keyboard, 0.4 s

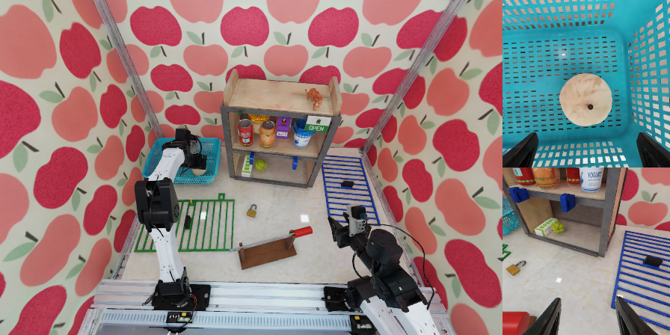R 300 662 304, -24 33 91, 97 0 26, 54. L -266 760 619, 3 90 44, 100 0 -8, 92. Camera 867, 0 78 62, 100 0 0

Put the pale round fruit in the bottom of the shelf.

L> d1 f17 w8 i3 q2
